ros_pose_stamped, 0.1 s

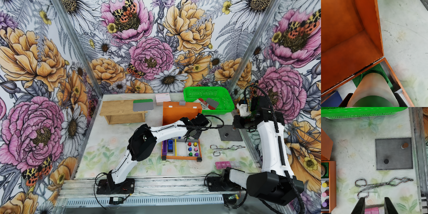R 250 -367 249, 46 -4 -89, -9 -100 0, 25. L 288 -160 105, 42 -30 -85, -56 -83 1, 49. Camera -155 65 881, 65 -2 -76, -2 -100 0
right_pose: {position: {x: 0.2499, y: -0.3667, z: 0.2491}, orientation: {x: 0.970, y: -0.043, z: 0.238, w: 0.009}}
right_gripper: {position: 0.0251}
left_pose: {position: {x: 0.2878, y: -0.1600, z: 0.1050}, orientation: {x: 0.920, y: -0.282, z: 0.256, w: 0.086}}
left_gripper: {position: 0.0489}

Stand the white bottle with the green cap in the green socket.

right_pose: {position: {x: 0.2500, y: -0.3665, z: 0.2492}, orientation: {x: 0.970, y: -0.043, z: 0.238, w: 0.008}}
right_gripper: {position: 0.0254}
left_pose: {position: {x: 0.2881, y: -0.1605, z: 0.0982}, orientation: {x: 0.922, y: -0.284, z: 0.250, w: 0.080}}
left_gripper: {position: 0.0068}
